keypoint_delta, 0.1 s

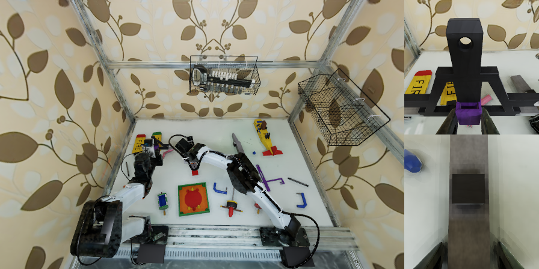R -77 856 536, -8 86 51, 99 0 15, 55. L -256 709 494, 2 29 96, 100 -1 -2, 24. Camera 871, -2 77 64, 100 2 0

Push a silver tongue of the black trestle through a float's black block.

R504460475496504494505503498 L500500500476500500524500500
